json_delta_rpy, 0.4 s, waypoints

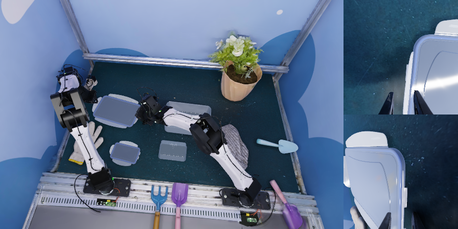R 374 226 19, 32 63 -71, -15 -70 -69, 21. L 435 479 35, 22 -17 -96, -15 -98 14, 21. Camera -192 21 987, 52 2 -85, 8 -100 2

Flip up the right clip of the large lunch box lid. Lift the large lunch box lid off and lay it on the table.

{"right": {"position": {"x": 9.0, "y": -5.4, "z": -3.3}, "rotation": {"roll": -1.6, "pitch": -3.0, "yaw": -0.8}, "grip": 0.25}, "left": {"position": {"x": -16.5, "y": -8.8, "z": -13.6}, "rotation": {"roll": -2.0, "pitch": 4.0, "yaw": -2.1}, "grip": 0.24}}
